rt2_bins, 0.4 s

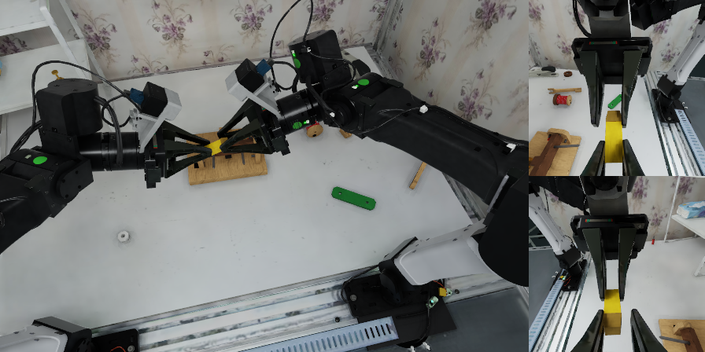R 234 -23 282, -4 96 -28, 99 1 -10, 26. L 227 18 278, 3 -97 -25, -100 -5 8, 16. Camera -115 -8 712, 52 -12 -84, -21 -98 0

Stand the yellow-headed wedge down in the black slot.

0 128 117 130 128 128 128 188 123 142 123 131 153 147 255
